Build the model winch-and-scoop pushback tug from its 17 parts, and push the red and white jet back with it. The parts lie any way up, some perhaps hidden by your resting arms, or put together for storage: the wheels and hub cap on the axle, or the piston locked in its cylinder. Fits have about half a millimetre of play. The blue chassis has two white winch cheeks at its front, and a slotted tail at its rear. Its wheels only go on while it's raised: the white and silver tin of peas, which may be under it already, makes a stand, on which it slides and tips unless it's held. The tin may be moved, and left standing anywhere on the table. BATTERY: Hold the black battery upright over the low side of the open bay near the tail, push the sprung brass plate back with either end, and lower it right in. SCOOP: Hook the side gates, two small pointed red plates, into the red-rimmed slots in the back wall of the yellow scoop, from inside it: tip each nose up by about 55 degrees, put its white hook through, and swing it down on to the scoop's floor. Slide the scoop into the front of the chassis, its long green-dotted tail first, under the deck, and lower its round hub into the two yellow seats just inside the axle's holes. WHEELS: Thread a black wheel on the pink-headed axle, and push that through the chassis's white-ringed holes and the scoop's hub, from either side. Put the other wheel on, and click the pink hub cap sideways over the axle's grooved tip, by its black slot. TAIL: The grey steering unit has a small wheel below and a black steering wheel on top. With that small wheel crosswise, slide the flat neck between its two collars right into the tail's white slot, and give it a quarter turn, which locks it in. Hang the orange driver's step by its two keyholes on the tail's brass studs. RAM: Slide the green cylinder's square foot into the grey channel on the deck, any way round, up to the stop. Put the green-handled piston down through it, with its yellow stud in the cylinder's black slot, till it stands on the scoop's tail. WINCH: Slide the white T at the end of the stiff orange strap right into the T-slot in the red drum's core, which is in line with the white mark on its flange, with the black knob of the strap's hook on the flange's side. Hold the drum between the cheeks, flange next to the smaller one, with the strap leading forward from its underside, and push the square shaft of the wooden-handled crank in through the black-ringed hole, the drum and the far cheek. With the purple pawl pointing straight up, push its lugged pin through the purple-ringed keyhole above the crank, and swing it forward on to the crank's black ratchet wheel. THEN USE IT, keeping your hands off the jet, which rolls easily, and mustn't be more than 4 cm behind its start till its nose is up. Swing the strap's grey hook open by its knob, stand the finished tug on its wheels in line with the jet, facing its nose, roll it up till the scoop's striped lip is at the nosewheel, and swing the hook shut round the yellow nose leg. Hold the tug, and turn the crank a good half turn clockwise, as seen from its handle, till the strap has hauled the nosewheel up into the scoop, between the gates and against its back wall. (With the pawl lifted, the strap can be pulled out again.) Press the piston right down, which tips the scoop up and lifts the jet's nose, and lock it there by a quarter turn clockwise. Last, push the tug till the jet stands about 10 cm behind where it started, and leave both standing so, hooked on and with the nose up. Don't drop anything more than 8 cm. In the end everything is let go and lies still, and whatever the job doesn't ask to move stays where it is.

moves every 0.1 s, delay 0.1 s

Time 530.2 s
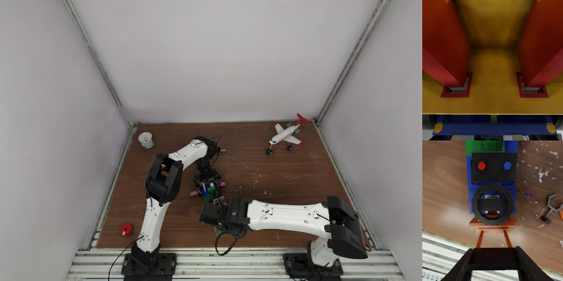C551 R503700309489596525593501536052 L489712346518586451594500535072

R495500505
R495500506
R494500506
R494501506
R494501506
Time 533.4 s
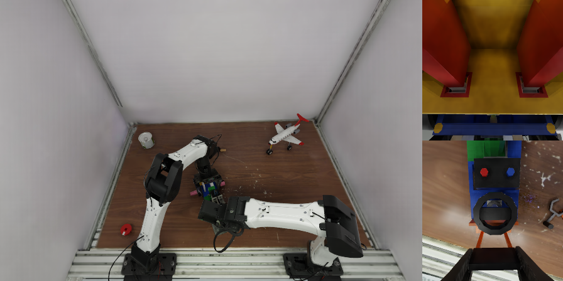C551 R502701311489596526593501536052 L489712346518586452594500535072

R500510499
R499507499
R499504499
R500502499
hold
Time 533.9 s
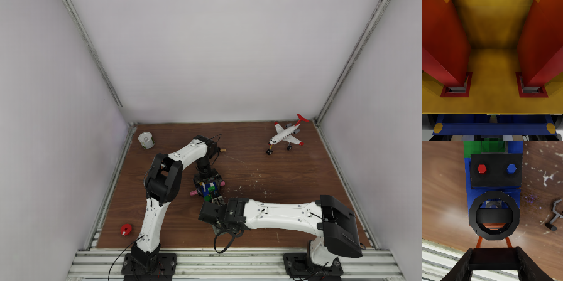C551 R502703311489596526593501536052 L489712347518586452594500535072

hold
R500501499500499500516
R500501499500499500516
R501501499500500499512
R508502497498500496500
R509502496498500496500
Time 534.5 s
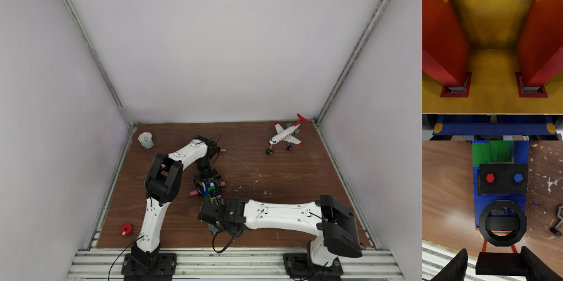C551 R500703312486595528593503536067 L489712346518586452594500535072

R509502496498500496500
R508501495498500496500
R508501496498500497500
R506501497
R503500498
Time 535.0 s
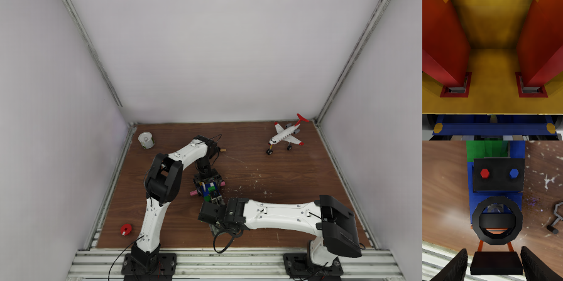C551 R502704312489596527593500536067 L489712346518586452594500535072

R501500498
hold
hold
hold
hold
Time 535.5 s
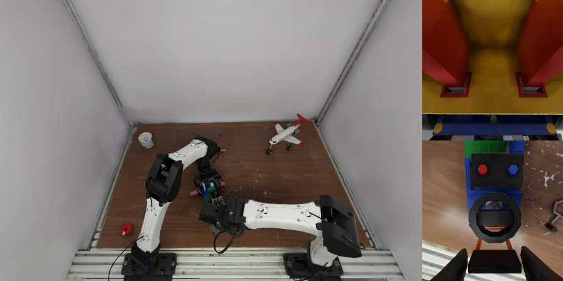C551 R502704311489596526593500536067 L489712346518586452594500535072

L500500500500500500520
L500500500500500500520
L499501501501500500515
R499498501 L498503504503501501500
R499498501 L498504505503501501500
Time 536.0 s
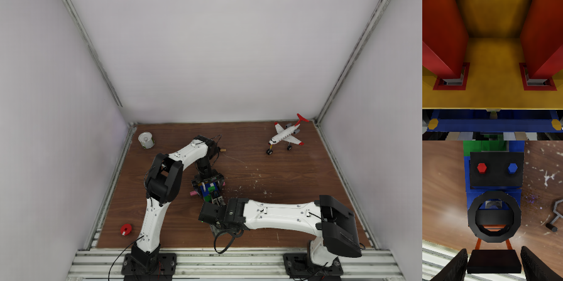C551 R502704311490596526593500536067 L490712345519584449594500535091

R499498500 L498503506504501501500
R499498500 L498503506504501501500
R499498500 L498503506504501501500
R499498501 L499502505
L499501504
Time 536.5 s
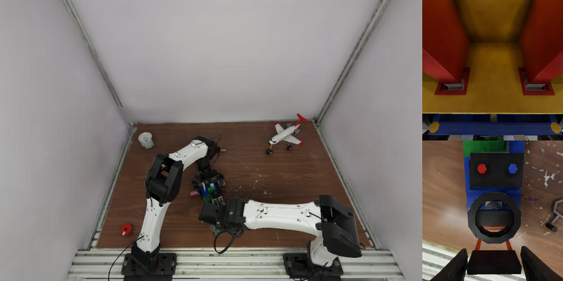C551 R502704311490596526593500536067 L490712346518585451594500535091

L500500502
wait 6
R500491498 L498492506502500498500
R501484496 L497484510503500497500
R504469494 L495467515508500494500
R505457493500499499500 L495450519512501490500
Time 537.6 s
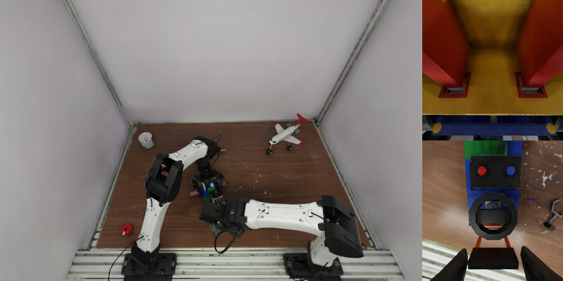C551 R502702311489596526593501536067 L489712347518586452594500534091

R518462499497495495492 L492434514516501485492
R531474505493490491492 L490425508519502483492
R551499514488483485484 L476442493515507486484
R562516521485477482484 L463464481511512491484
R567527522482471481484 L446493472504516497486
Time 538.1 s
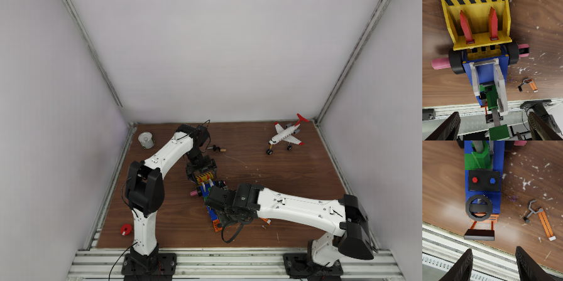C551 R510690316490597521591500542050 L484690350529592474593478529075

R568532519480466481484 L436509470502520502493
R559535515481465483487 L431514469502523504500
R552538513481466485494 L430513469504525504500
R536542505484473488500 L429511468504526504500
R523543500487479491500 L429512469505526504500
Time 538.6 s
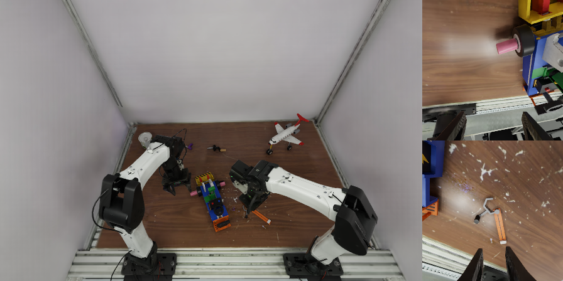C551 R534700328506600503575493566029 L458694337519594470598483510064

R510530496491486495500 L429513471505527505500
R503518497495491498500 L429514471504528505500
R500510497496495499500 L429514472504528505500
R502509495496496499500 L428515472504528506500
R503509494496497498500 L429515473504529506500
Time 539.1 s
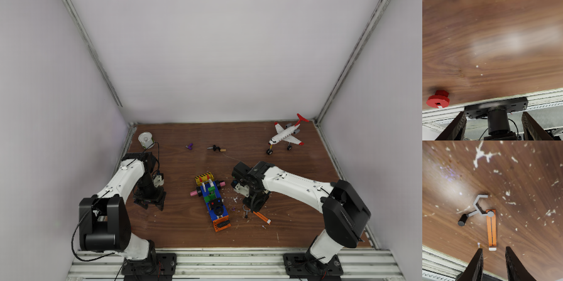C551 R537707329510599499564494576029 L427701321503596471598492482064

R503509493495498498500 L429515474504530506500
R503507494496499498500 L439512480503527505500
R502505496497500498500 L447510484503525504500
R502503497 L468506495502520502500
R501501498 L483503500502515501500
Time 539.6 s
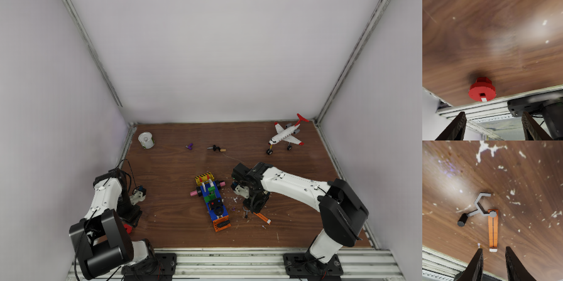C551 R538709328512599496563496577029 L405705311490596475593500462064

R501500498 L494500504501510499500
L499500503501506498500
L500499503501504498500
L501499502501502498500
L501499502
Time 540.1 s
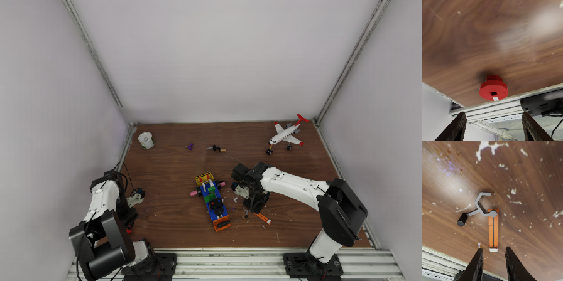C551 R538709327512599495563496578029 L402706311486596476588501452064

L502499502
L501499502
hold
hold
hold
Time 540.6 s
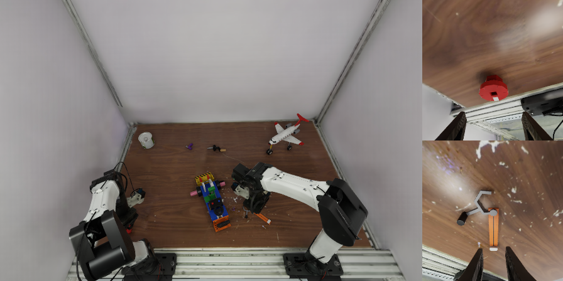C551 R538709327513599495563496578029 L402706311486596476588501452064

hold
hold
hold
hold
hold
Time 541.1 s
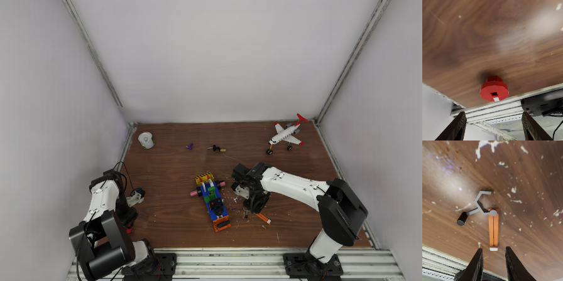C551 R538709327513599495563496577029 L402706311487597477588501452064

hold
R500505501498500499500 L500506498499496500500
R500511501497500497500 L499511497499492500500
R501517500496500497500 L499519495499487499500
R500517500497500498500 L499524494499485499500
R500516501 L500525494499485499500
R500512501500500500500 L500519496500489500500
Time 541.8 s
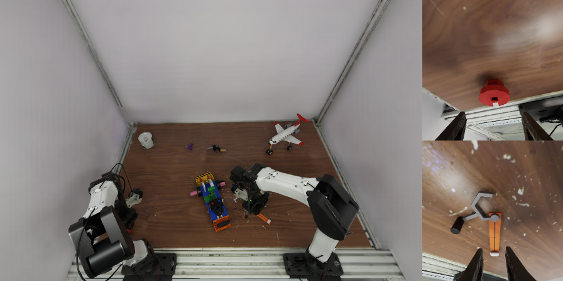C551 R539714327517598490563496577029 L402709310490596475593500462064

R500512501 L500516498500491500500
R499510502 L501515497500493500500
R500511501 L501516496499494500500
R500511501 L502516495499494500500
R500509502 L501514496499495500500
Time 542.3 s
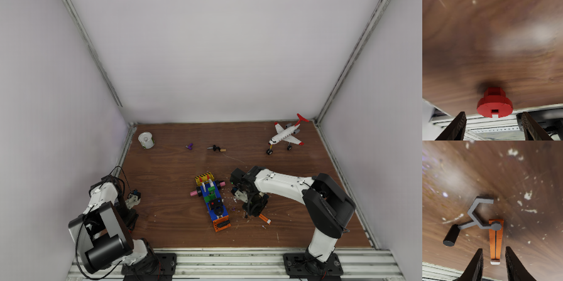C551 R540718326518598490563496577029 L401713310492597475596501471064

R500508502 L501513496499496499500
R500508502 L502513495
R500506502 L502512495
R500505502 L503510495
R500503502 L503508496
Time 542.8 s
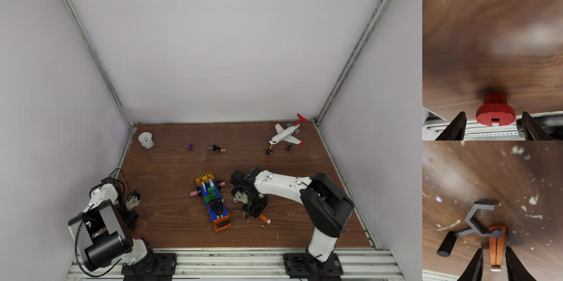C551 R540720326518598490563496577029 L401716310493597476597501475064

R500503501 L503507496
R501503501500500501492 L503507495498500499492
R501503501500500500492 L503507495498500499492
R500502501500500500484 L503506496498500499484
R499501501500500501486 L502503498499500500484
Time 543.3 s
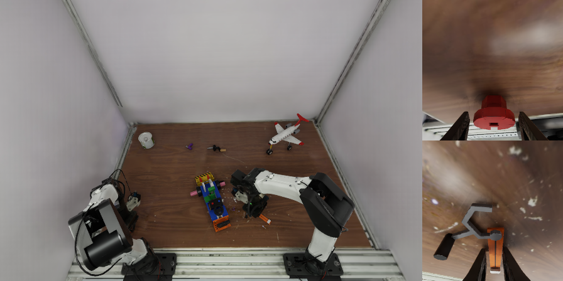C551 R540721326518598490564496577019 L401717309493597475597500475054

R499500501500500501489 L500501500500500501484
R499500501500500501490 L500500500500500501484
R499500500500499500494 L500500500500500500492
R499500500500499500494 L500500499500500500492
R499500500500499500494 L500500500500500500492
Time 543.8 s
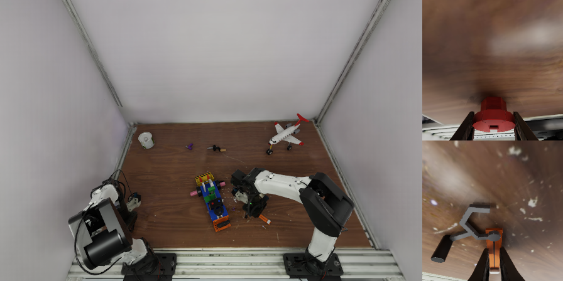C551 R540721326517598490564497577015 L401717309494596474597500475044

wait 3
R500492500 L500491500
R500483500 L500482500
R498467505502502502490 L507468503503502499490
R496453510505503503490 L513456507506505498490
R492440522511507507490 L533453515515510495490
R491433531516511509490 L552457518520516491490
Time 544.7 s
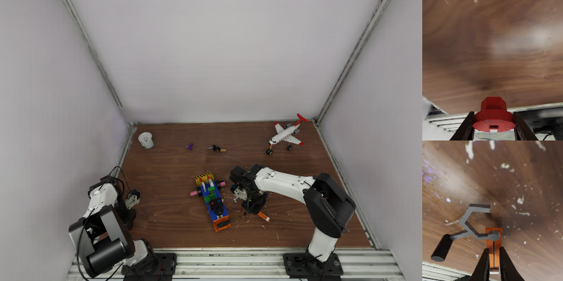C551 R538714329515599492564496577014 L403710310492598479596502473044

R490432538519514511491 L568462520524520488490
R489433542521515512500 L574464523527521485490
R489434544522516512500 L576466525528520484490
R500500500500500500500 L500500500500500500490
R500500500500500500500 L500500500500500500490
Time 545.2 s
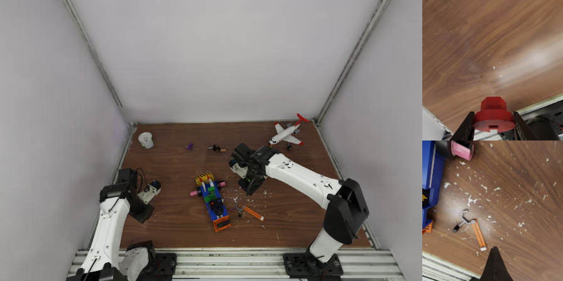C551 R530692344499599513574492566000 L426697319501599513584506447044

R504507493497499498500 L491504497496497502490
R498492503 L507497502502506500490
R496490505503500502500 L503493504504503501490
R496490504503500502500 L501494503503502500490
R496491504503500502500 L501495502
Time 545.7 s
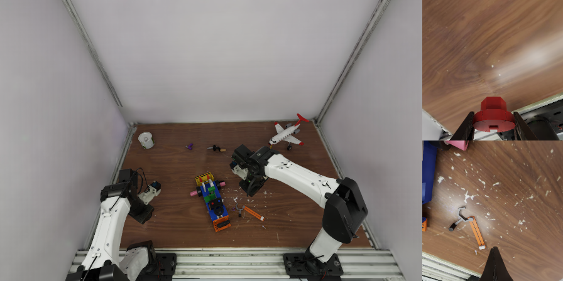C551 R533695343503599510574492567000 L425699318500600509586504449044

R497491504502501502500 L501495502
R498492503502501502500 L501495502
R499494501 L500496503
R501498499 L500497503
R501498499 L500497503
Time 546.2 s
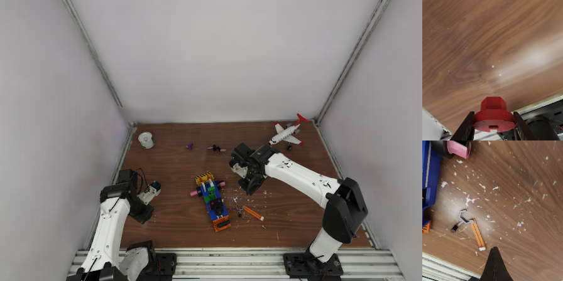C551 R531694344501599511574492567000 L425698318500599510585505448044

R501498499 L500497502
R501498499 L500497502
R501498499
R501498499
hold
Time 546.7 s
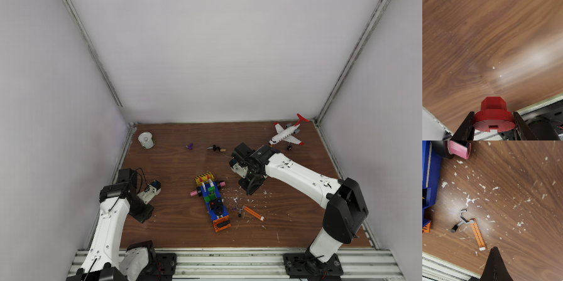C551 R531693344501599512574492567000 L425697319500599512585506447044

hold
hold
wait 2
R500514491497496499528
R499526483494492498528
R499533478492489497517
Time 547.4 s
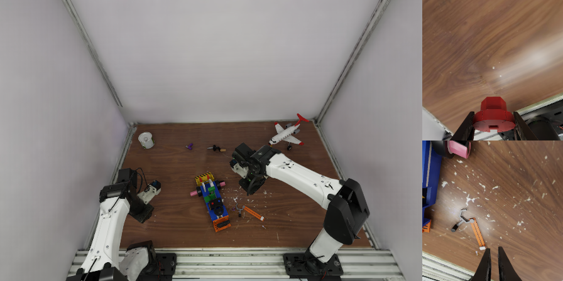C551 R532694342501599511574492567019 L425697319501599511585506447043

R495525484494490499500
R493521488495490500500
R493521490496491500500
R494523488495491499500
R495522489495492499500
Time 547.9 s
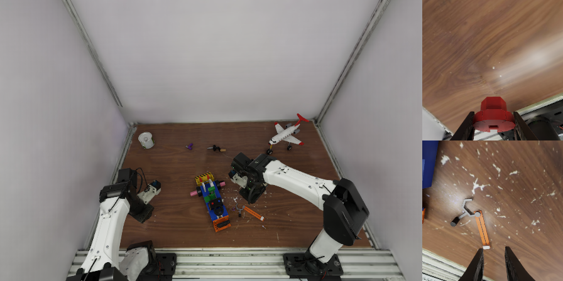C551 R533703335503600503567496574028 L425697319501599512585506447043

R495520491495493499500
R496519493495493499500
R496519493496494499500
R497518492496494498500
R497518492496494498500
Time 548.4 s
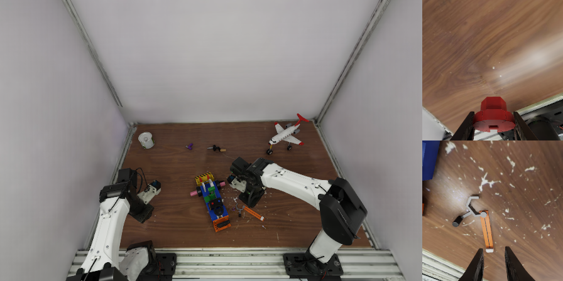C551 R532707333503600501564498577028 L425697319501599512585506447043

R497517493496494498500
R498515494496495499500
R498513495497496499500
R498511496497496499500
R499510496497497499500
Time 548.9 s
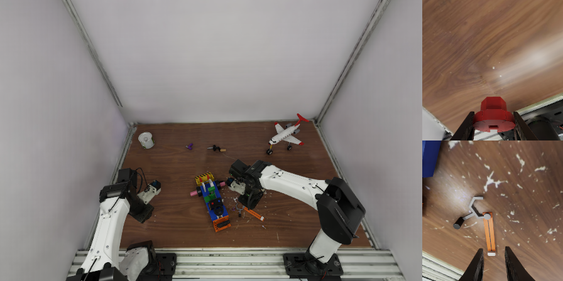C551 R531708332503600500562498578028 L425697319501599512585506447043

R499509497497497499500
R499509497497497498500
R499508497498497498500
R499506498
R500502499
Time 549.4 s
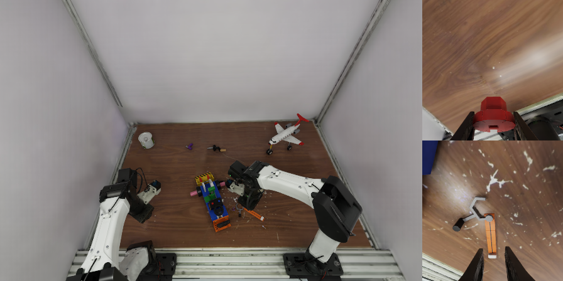C551 R531711331504600498560499580028 L425697319501599512585506447043

hold
hold
hold
R500504499
R500509498501500498500
R500514497501499497500
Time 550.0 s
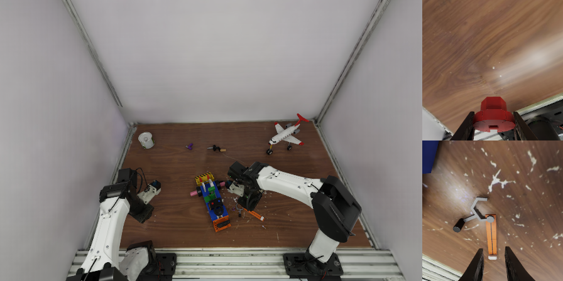C551 R531712331505600497559499581028 L425697319501599512585506447043

R500516498502499496500
R500515500503500496500
R501513502503500497500
R500510503504501498500
R501509503503502498500
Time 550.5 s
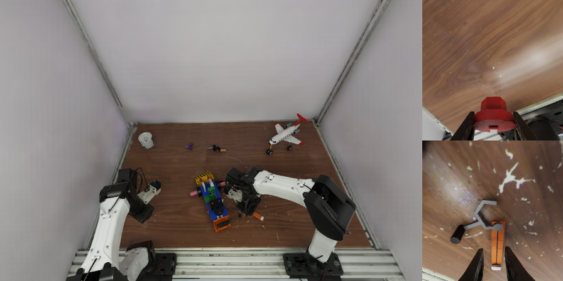C551 R531717329508600497556498583028 L425697319501599512585506447043

R501507503503502498500
R501507503503502498500
R501507503502502498500
R501506503
R502504503
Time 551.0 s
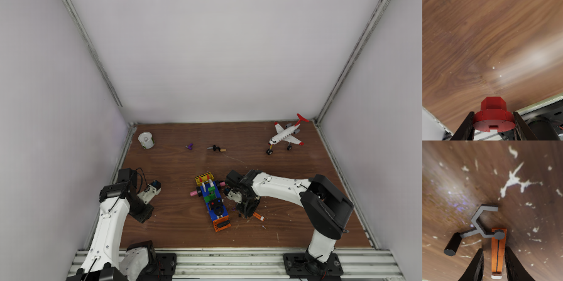C551 R531720329509600498556497583028 L425697319501599512585506447043

R502502503
R502501503
R502501503502502499495
R502500502502502499495
R502500502502502499494
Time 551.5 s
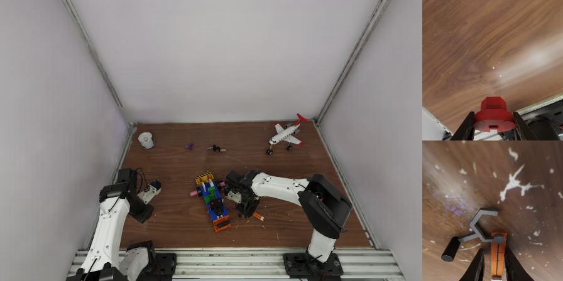C551 R531721329509600499556496582025 L425697319501599512585506447043

R502500501501501499494
R501500501501501500494
R500500500500500500494
R500499500500500500494
R500499500500500500494
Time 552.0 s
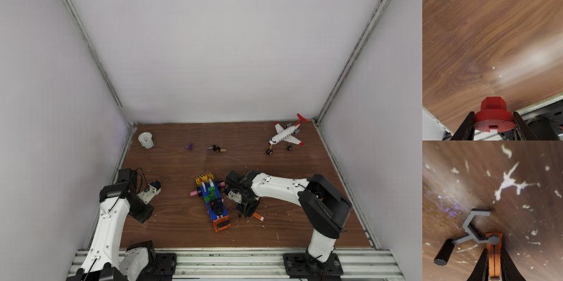C551 R531721330510600500557494582016 L425697319501599512585506447043

R500499500500500500495
R500499500500500500495
R500499500500500500507
hold
hold
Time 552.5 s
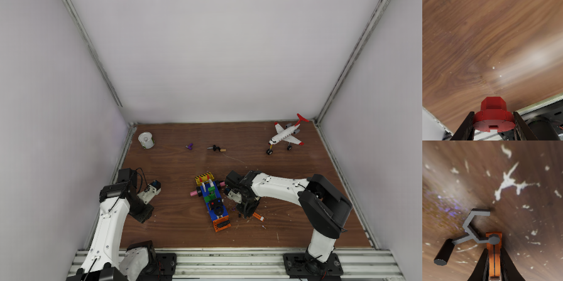C551 R531721330510600500558494582016 L425697319501599512585506447043

hold
R500497500
R500495500
R500492501
R500488501
R499483502
R497479503
R497482503
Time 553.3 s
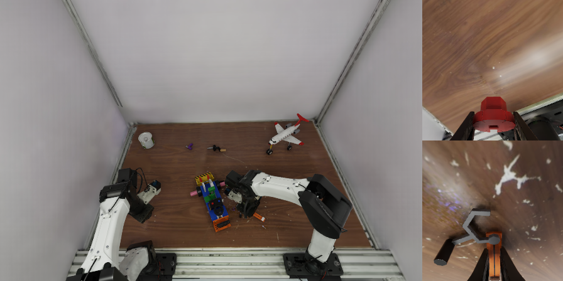C551 R532720329511599499557495582016 L425697319501599512585506447043

R498485503
R499489502
R498491502
R497491503502500502500
R497491504502500503500
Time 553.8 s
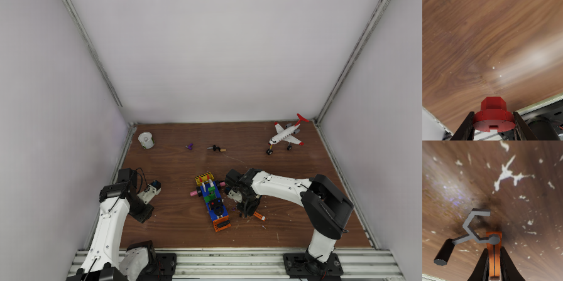C551 R532718329512599498557495582016 L425697319501599512585506447043

R497492503502500502500
R498494503
R499498501
hold
hold
